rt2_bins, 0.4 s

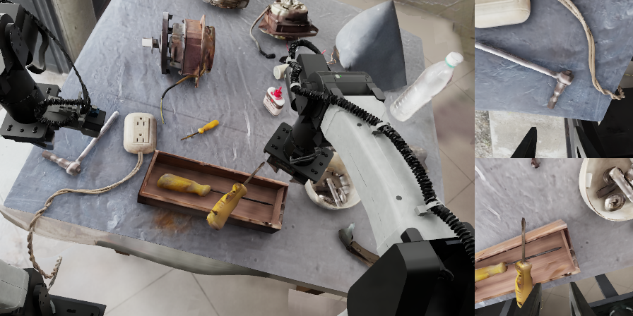R 309 -139 147, 4 -3 -100, -39 -92 1, 28. L 289 294 118, 5 -7 -100, -99 -12 -4, 38. Camera -3 3 717, 49 -7 -87, 16 -97 17

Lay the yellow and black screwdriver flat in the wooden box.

0 131 149 117 130 132 121 182 128 129 118 134 128 108 153
